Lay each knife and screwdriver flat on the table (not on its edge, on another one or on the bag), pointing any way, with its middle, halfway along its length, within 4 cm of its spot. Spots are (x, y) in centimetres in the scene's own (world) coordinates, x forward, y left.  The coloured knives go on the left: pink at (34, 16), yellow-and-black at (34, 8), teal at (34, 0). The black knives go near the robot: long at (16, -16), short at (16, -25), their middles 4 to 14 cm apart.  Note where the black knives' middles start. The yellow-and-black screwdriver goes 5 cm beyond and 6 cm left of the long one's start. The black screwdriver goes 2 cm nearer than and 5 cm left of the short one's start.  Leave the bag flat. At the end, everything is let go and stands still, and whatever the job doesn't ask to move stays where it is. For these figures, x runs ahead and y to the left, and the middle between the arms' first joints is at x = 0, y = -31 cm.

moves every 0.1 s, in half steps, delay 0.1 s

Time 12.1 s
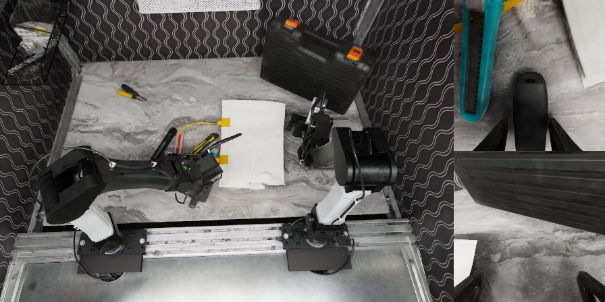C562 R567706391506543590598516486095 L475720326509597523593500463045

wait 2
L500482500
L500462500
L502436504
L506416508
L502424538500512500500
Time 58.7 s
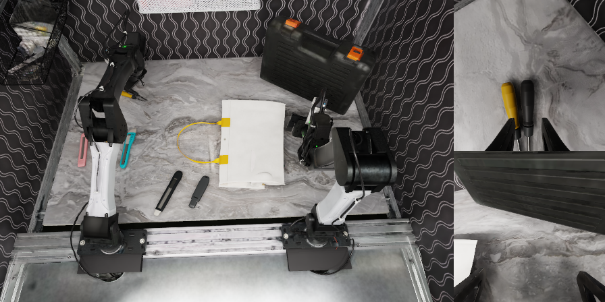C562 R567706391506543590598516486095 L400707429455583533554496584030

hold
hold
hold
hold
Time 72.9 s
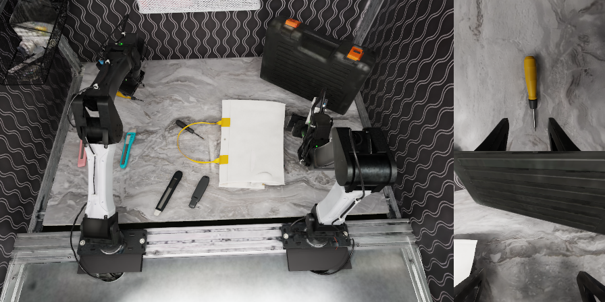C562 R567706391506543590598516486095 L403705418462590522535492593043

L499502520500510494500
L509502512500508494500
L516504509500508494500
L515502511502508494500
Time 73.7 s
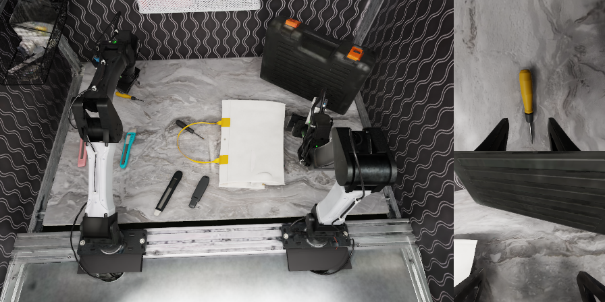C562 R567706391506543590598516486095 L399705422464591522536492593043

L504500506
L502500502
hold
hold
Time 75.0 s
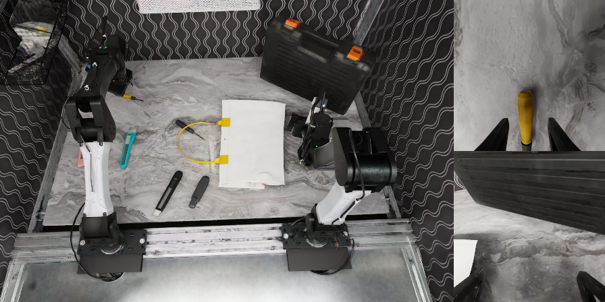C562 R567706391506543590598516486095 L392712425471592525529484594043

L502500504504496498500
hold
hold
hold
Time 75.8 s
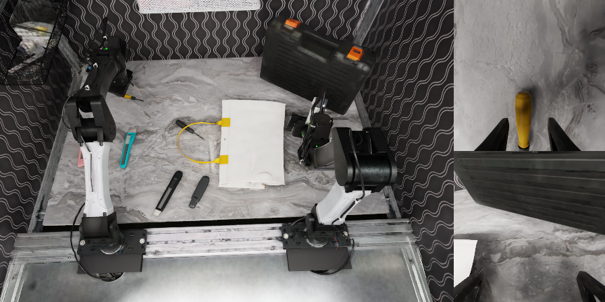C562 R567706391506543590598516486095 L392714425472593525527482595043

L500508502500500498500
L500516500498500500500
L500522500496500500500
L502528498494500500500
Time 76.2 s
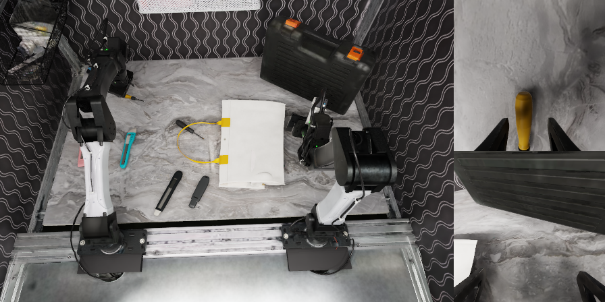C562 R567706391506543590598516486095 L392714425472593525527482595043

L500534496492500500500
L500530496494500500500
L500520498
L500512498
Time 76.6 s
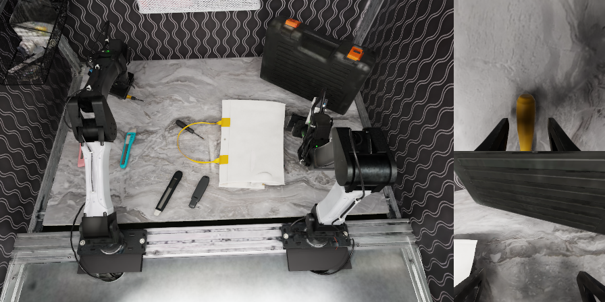C562 R567706391506543590598516486095 L392717425472593524526484595043

L500512498
L500512498
L500512498
L500512498
L500510498
L500506500498502500465
L500500500498502500465
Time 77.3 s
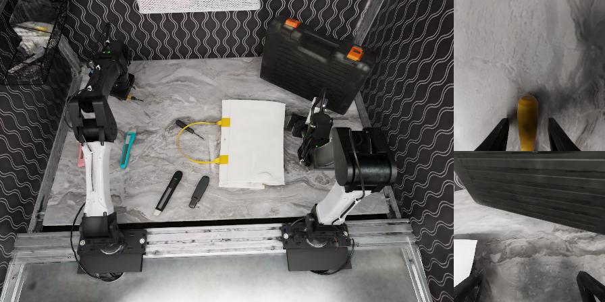C562 R567706391506543590598516486095 L393719424472593523526484595043

L500496502500502500482
L500496502500502500491
L500496500500502500491
L500496500500500500491
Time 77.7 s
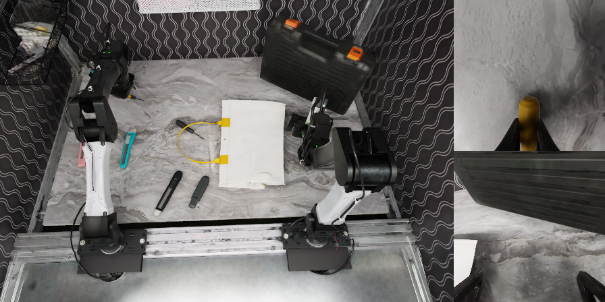C562 R567706391506543590598516486095 L393719425472593523526484595018

L504484496
L508472494
L513452489
L519430487
L521422489
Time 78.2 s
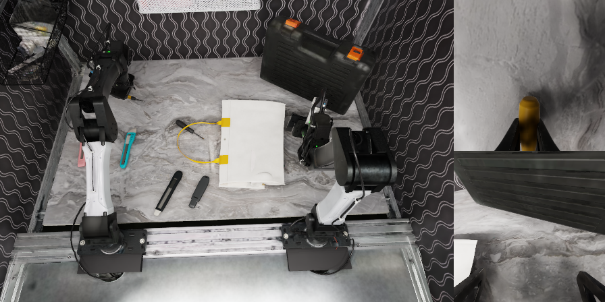C562 R567706391506543590598516486095 L393719424472594521526486595018

L520414491508500500490
L512420497510498501490
L504430498510498501490
L500444500510496501490
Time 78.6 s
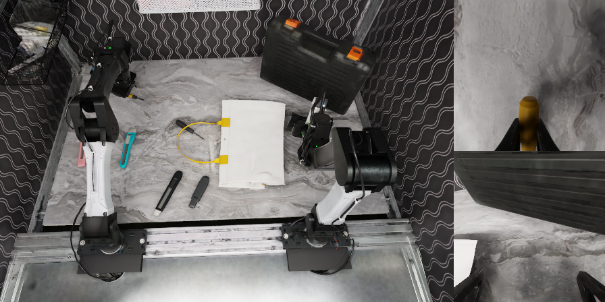C562 R567706391506543590598516486095 L396714422473594520528488595018

L500452502508496500490
L500454502508496500490
L500454504510496501490
L500464502508498500490
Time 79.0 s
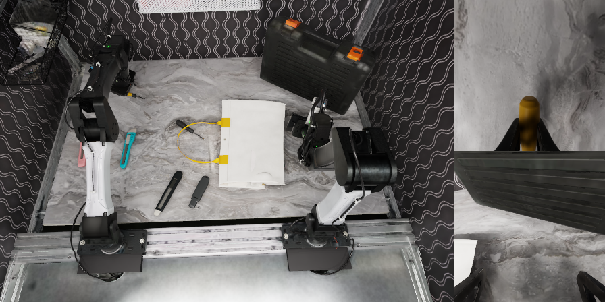C562 R567706391506543590598516486095 L396712422473594520527487595018

L500472500
L500490500
L500508498
L500516496
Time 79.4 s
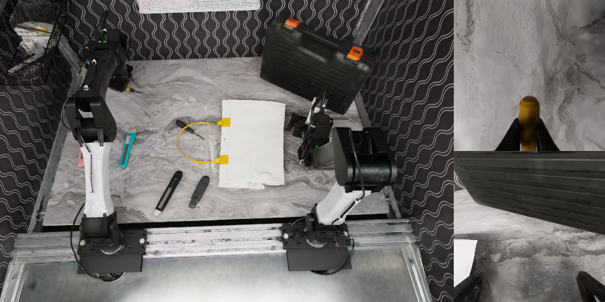C562 R567706391506543590598516486095 L396706422473593524527483595018

L500514496
L500512498
L500508500
L500506502
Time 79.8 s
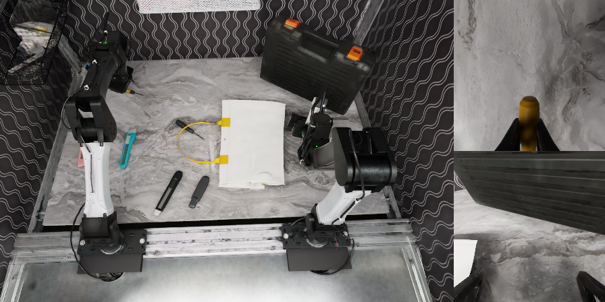C562 R567706391506543590598516486095 L396707421473594523527485595018

L500504502
L500504502
L500504502
L498504502
L500504502
L498504502
L498504502
L498504502
L500504502
L500504502
L507498490498506502490
L515490479498514502490
L539486444492536504490
L560458421494554504490
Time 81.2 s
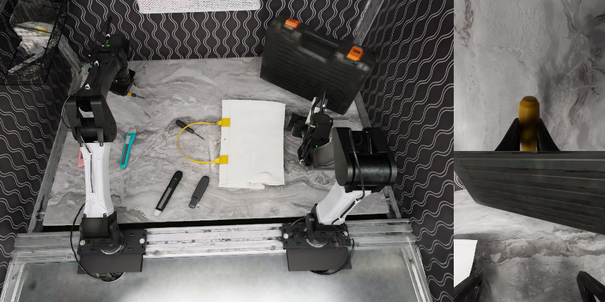C562 R567706391506543590598516486095 L397712419473594519530489595018

L581434410502574504490
L595428413508586504490
L594446417506588504490
L588466418504586504490
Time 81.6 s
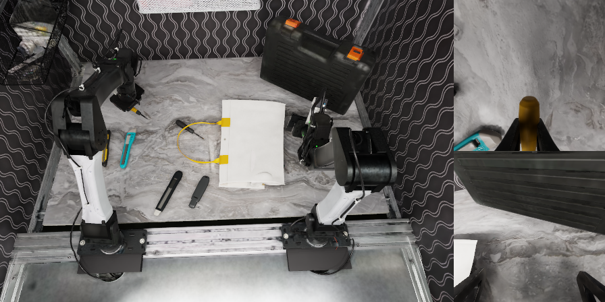C562 R567706391506543590598516486095 L409707399476595520560498580018

L569490437502572504490
L553502449502558502490
L533524476506538500490
L520544491506524498490
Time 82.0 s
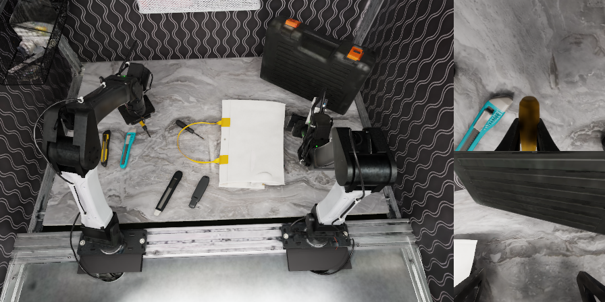C562 R567706391506543590598516486095 L419708387481595524583503555018

L514548501508514496490
L512546509508510494490
L512538509506508494490
L510534505504506494490
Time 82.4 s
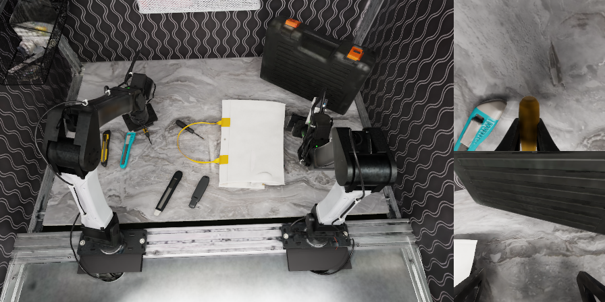C562 R567706391506543590598516486095 L420715386481594527587503550018

L510522501502504494490
L508514498500504494490
L508510496498504496490
L508510494498504496490
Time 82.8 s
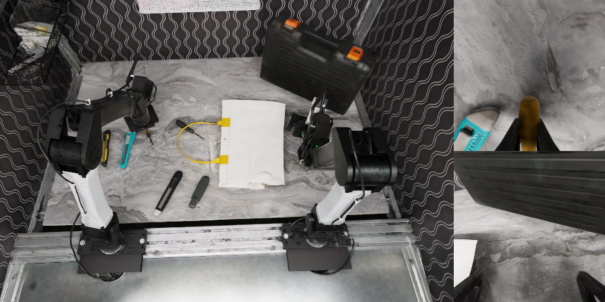C562 R567706391506543590598516486095 L420718387482594529587501549018

L506508494498504496490
L506508494498504496490
L506508492498504496516
L504506492498502498516
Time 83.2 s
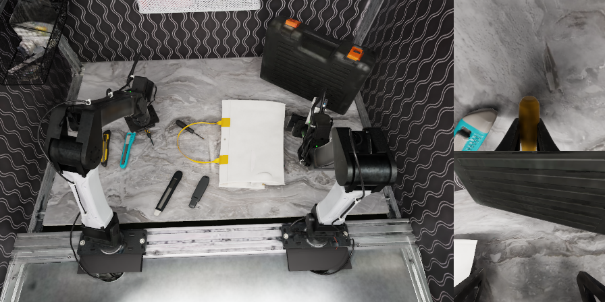C562 R567706391506543590598516486095 L421718387483594529587501548019

L502502496498500498512
hold
hold
hold
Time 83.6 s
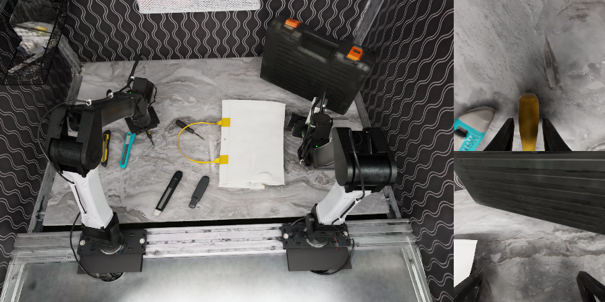C562 R567706391506543590598516486095 L421719386484595529588500548032

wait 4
L500472500
L500448500
L500410500
L500380500506500498500
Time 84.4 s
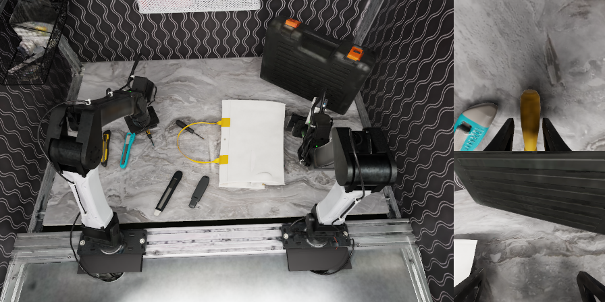C562 R567706391506543590598516486095 L421717386484595526588501548032

L499378486514500499500
L495392472518500499500
L496432464516500499500
L496468464510500501500
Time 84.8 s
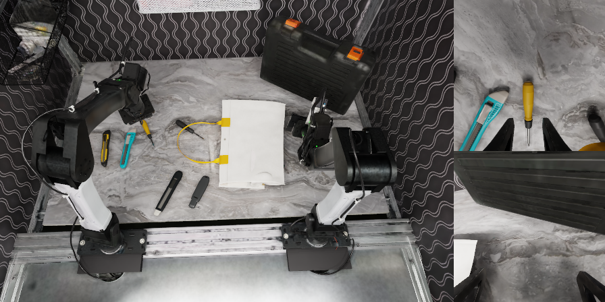C562 R567706391506543590598516486095 L421700385486593534588496548032

L497492478
L498496492
L498490502506498500500
L498488502506498500500
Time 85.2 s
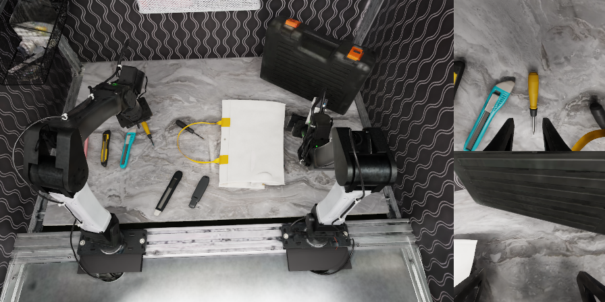C562 R567706391506543590598516486095 L421699381486593534588496547032

L498488502506500500500
L498488502506500500500
L500490502506500500500
L500490502
L500494504
hold
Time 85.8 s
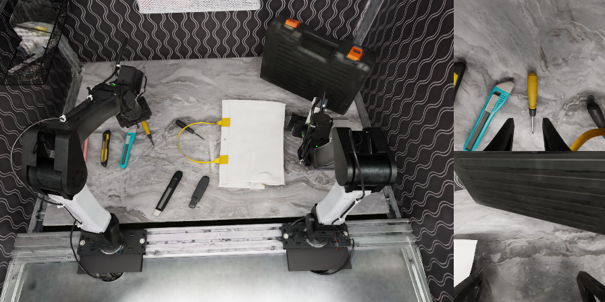C562 R567706391506543590598516486095 L421698381486592537588495547032

hold
hold
hold
hold
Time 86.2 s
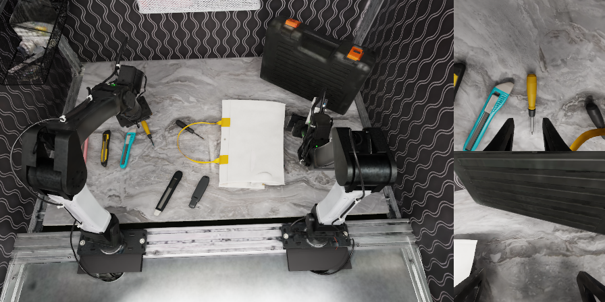C562 R567706391506543590598516486095 L421697382486592537588494547032

hold
hold
hold
hold
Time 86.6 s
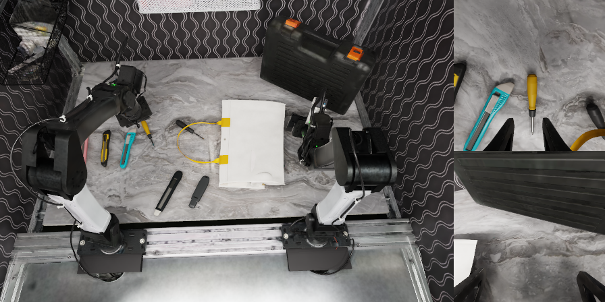C562 R567706391506543590598516486095 L421697382486592537588495547032

hold
hold
hold
hold
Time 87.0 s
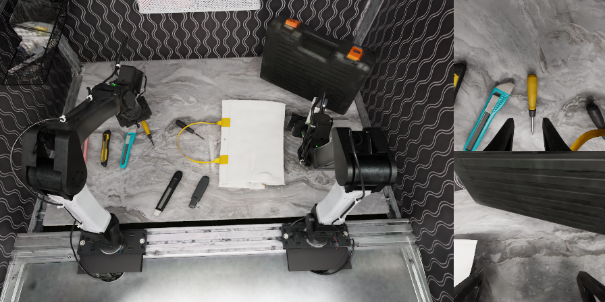C562 R567706391506543590598516486095 L421697382486592537588495547032

done
